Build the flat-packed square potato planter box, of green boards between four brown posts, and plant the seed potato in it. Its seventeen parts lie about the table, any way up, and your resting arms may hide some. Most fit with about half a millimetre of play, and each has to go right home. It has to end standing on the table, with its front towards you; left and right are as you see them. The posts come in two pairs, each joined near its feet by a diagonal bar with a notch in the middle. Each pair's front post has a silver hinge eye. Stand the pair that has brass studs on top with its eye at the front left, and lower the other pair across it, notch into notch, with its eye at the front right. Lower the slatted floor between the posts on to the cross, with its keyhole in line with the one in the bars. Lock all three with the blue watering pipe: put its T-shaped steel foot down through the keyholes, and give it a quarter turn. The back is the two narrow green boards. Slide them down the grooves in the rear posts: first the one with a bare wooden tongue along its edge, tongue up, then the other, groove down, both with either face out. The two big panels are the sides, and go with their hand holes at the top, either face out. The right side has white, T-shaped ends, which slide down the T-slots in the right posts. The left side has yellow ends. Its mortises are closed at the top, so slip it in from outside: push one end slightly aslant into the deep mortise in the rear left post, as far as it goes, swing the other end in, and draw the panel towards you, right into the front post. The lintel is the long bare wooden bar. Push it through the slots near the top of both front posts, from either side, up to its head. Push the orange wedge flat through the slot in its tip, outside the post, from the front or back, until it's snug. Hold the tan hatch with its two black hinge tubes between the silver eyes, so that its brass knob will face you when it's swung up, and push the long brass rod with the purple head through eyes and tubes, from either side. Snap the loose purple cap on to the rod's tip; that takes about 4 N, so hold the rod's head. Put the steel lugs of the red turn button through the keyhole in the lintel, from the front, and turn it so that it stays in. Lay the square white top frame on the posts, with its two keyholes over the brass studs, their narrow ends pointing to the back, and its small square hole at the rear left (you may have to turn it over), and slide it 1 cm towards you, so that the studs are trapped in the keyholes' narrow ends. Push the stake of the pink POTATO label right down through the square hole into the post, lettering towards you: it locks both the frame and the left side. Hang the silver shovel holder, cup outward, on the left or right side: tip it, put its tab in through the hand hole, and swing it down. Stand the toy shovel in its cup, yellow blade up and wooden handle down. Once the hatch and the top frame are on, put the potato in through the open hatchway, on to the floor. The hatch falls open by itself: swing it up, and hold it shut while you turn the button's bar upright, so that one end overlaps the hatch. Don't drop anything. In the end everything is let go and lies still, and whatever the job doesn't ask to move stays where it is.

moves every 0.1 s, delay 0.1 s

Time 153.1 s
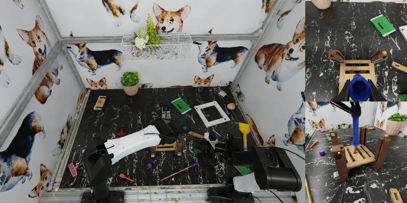C549 R555697343406517530531499595030 L516675357498571570600498505028

L501497499
L500497500
L499498500
hold
